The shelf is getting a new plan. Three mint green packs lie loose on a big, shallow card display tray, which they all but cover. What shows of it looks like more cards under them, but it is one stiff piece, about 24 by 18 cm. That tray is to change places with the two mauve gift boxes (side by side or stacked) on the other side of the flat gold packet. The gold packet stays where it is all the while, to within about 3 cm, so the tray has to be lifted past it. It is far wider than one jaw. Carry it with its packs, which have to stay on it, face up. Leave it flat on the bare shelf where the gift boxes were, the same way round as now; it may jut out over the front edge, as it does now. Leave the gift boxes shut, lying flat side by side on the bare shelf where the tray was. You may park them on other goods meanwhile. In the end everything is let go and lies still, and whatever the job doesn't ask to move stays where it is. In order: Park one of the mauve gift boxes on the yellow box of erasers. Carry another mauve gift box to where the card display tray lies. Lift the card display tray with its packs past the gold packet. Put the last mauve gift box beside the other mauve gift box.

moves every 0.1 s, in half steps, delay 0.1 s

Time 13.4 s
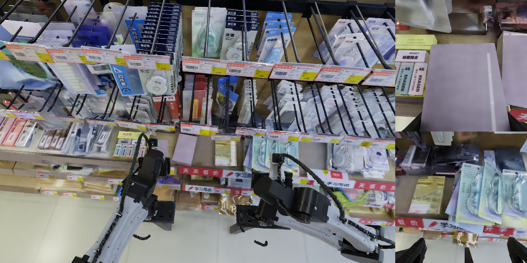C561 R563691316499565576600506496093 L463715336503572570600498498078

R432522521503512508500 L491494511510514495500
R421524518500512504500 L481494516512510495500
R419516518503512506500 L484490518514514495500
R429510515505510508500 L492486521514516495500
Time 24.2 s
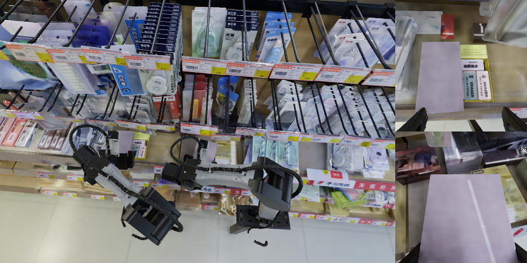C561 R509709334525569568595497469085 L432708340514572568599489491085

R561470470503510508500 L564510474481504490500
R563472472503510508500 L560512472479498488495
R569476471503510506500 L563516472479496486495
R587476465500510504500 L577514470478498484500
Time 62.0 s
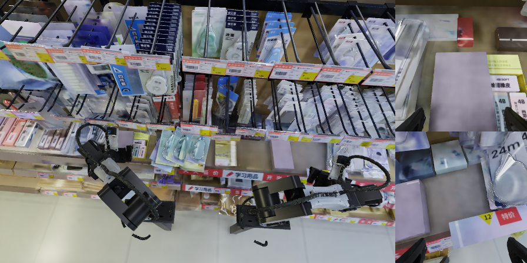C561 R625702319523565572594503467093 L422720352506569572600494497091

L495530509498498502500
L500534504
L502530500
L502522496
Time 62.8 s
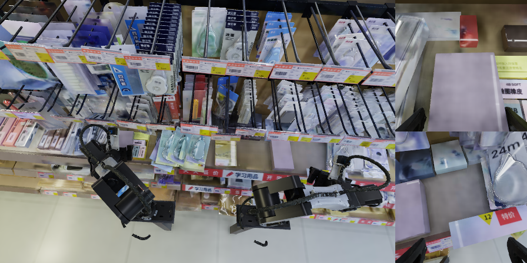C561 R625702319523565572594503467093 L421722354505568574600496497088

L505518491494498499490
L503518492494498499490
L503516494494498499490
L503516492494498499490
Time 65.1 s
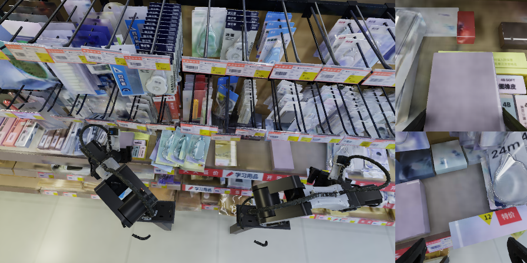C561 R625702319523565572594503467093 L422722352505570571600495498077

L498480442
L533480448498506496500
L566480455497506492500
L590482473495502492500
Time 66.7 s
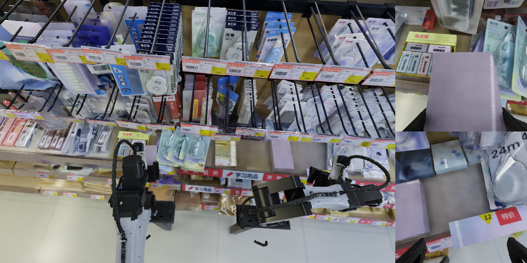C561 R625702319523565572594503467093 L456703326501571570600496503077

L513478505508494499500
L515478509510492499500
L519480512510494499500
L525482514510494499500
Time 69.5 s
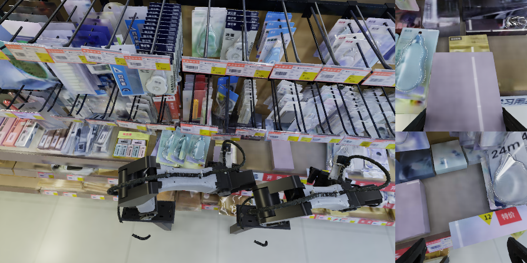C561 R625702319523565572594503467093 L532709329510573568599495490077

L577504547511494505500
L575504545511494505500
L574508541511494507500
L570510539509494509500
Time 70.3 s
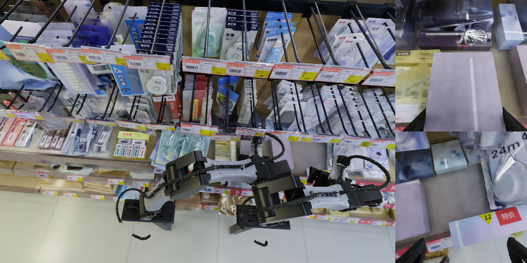C561 R625702319523565572594503467093 L563713338510572568600494493077

L539532530511494509500
L531534529511492507500
L523532526511494507500
L513522525511494507500
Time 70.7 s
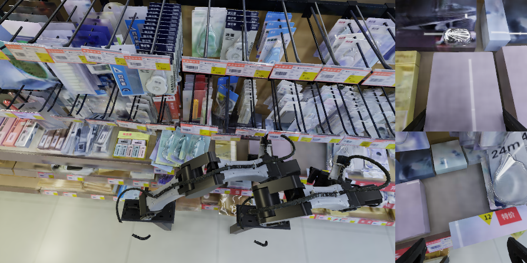C561 R625702319523565572594503467093 L572718339509573568600494493077

L503518526511494507500
L497518526511494507500
L491520527511494507500
L490522525511494507500
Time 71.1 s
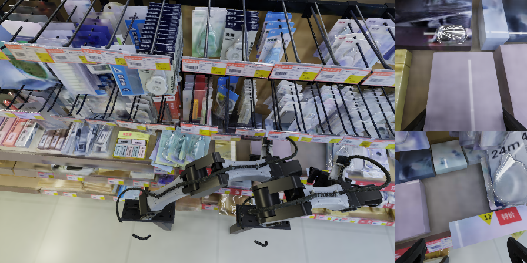C561 R625702319523565572594503467093 L573721340509573568600494494077

L492522525511494507500
L490526523511494507500
L490526523511496509500
L490518523511496507500
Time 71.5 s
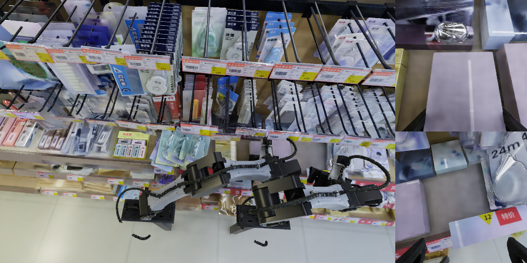C561 R625702319523565572594503467093 L573723341508573568600494494077

L490514521511496507500
L488512519511496509500
L486512518511496509500
L486512518511496509500
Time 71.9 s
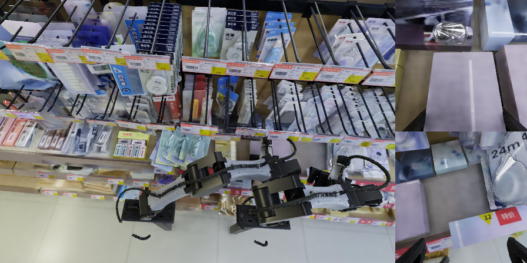C561 R625702319523565572594503467093 L574723342509572568600493495077

L486512518511496509500
L486512518511496509500
L486512518511496509500
L486512518511496511500
L485512516509496509500
L487508513509496509500
L487504513509498507500
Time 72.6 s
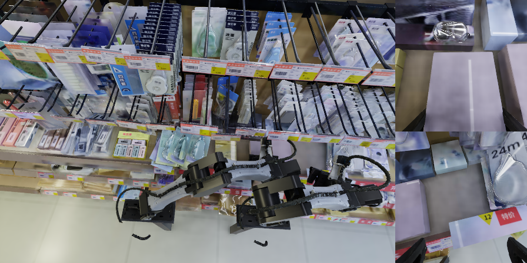C561 R625702319523565572594503467093 L574724342508572569600494495077

L487502513509498507500
L487502513509498507500
L487502513509496507500
L487502513509496507500
L487502513509496507500
L487502513509496507500
L487504513507496507500
L489504511507498507500
L491502509505498506500
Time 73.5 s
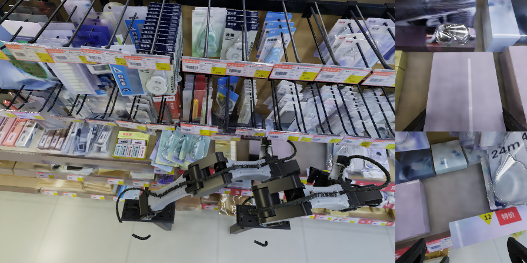C561 R625702319523565572594503467093 L573725343506571571600496496077

L494498505
L496498504
L496498504
L496498502
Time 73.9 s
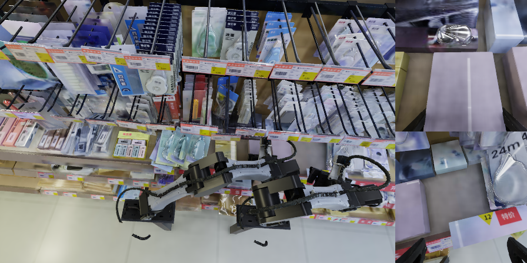C561 R625702319523565572594503467093 L572725344505570571600497496077

L496498502
L496498504
L496500502
L496498502
L496498502
L496498502
L496498502
L497504506
L499510510504500502500
L499516510
L501520508
L498518504
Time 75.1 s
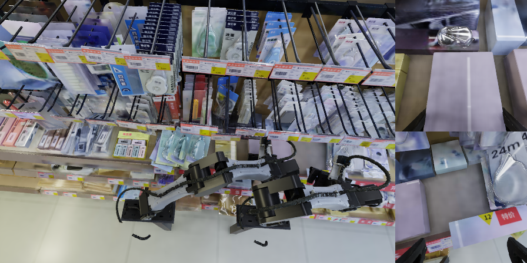C561 R625702319523565572594503467093 L572725345505569572600497496077

L496516500
L496514500502500502516
L496510500502500502516
L498512500500500502511
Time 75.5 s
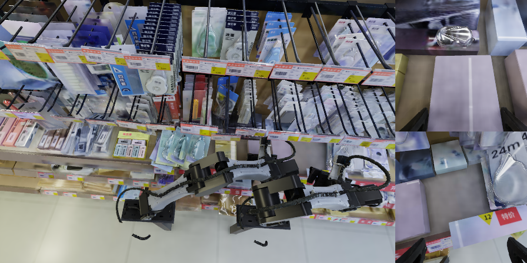C561 R625702319523565572594503467093 L573726345505568573600497496087

L498514496
L498516496
L497516494
L497504490
L497494486494502503500
L494464477494502503500
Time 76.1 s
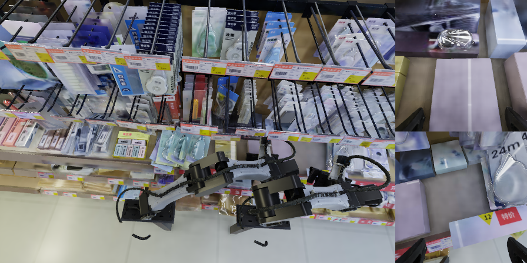C561 R625702319523565572594503467093 L572726346504567574600497497092

L495434468494502503500
L491402467492510499500
L489378467491518495500
L473386469493526493500
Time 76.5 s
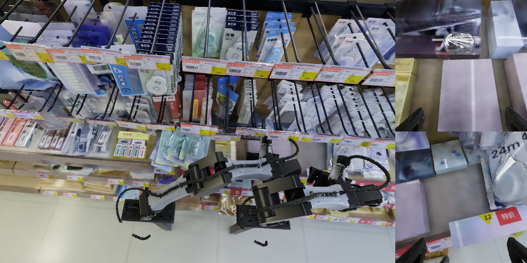C561 R625702319523565572594503467093 L571717344504568573600500495092

L461416470491534495500
L465462467492532499500
L485490469492528499500
L501498470492524497500
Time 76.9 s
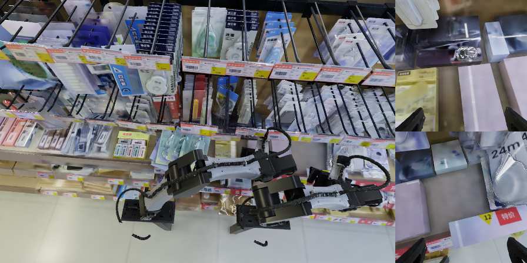C561 R625702319523565572594503467093 L564706341511568573599500485092

L501496472493520495500
L499488472493518493500
L499480472493518491500
L503480472493516491500
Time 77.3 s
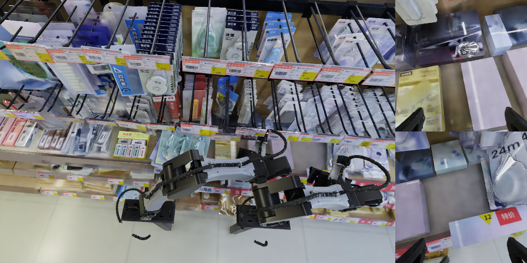C561 R625702319523565572594503467093 L561708340514568572598502479092

L506484475493514491500
L510488477493512491500
L510492479491510493500
L510492479491508491500
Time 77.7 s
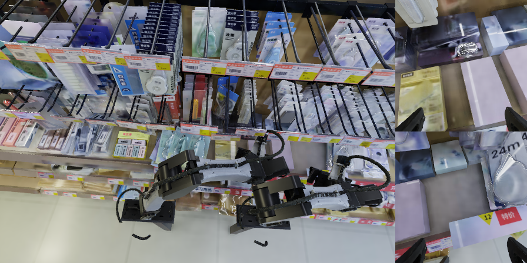C561 R625702319523565572594503467093 L560706339516567572597502476092

L510490479491508491500
L510490479491508491500
L508490479491508491500
L508490479491508491500
L508490479491508493500
L508490479491508493500
L508490479491508493500
L508490479493508493500
L508490479491508493500
L506492483493508493500
L505494487493506495500
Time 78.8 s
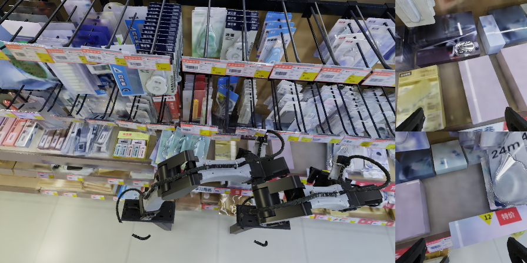C561 R625702319523565572594503467093 L561706338518568571597501475092

L505496487495506494500
L505494489495504494500
L505494489495504494500
L503494490495504494500
L503494490495504494500
L503494490495504494500
L503494490495504494500
L503494490495504494500
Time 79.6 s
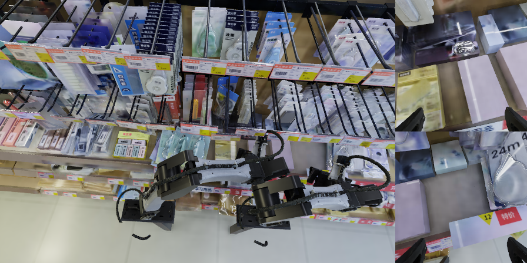C561 R625702319523565572594503467093 L561706338519568571597500474092

L505494489495504494500
L505496491
L504502496
L502504496
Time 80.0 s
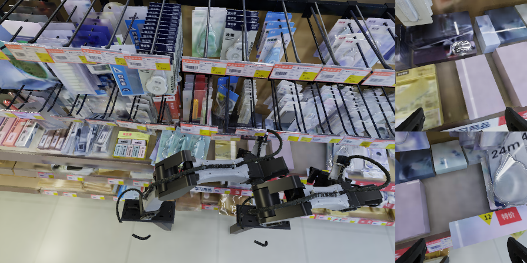C561 R625702319523565572594503467093 L562705337522569569596497473092

L502504498
hold
hold
hold
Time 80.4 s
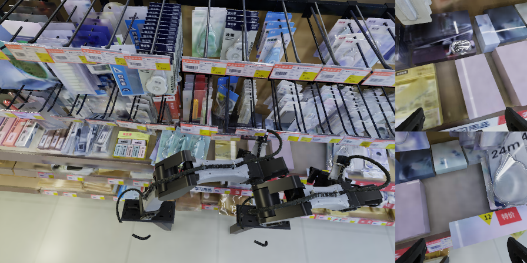C561 R625702319523565572594503467093 L562705337522569569596497473092

hold
hold
hold
hold
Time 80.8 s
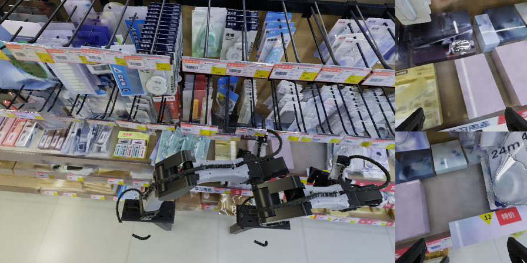C561 R625702319523565572594503467093 L562705337522569569596497473092

hold
hold
hold
hold
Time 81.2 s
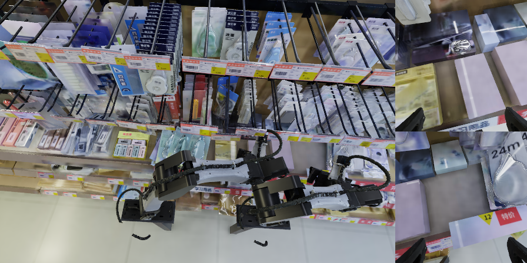C561 R625702319523565572594503467093 L562705337522569569596497473092

done
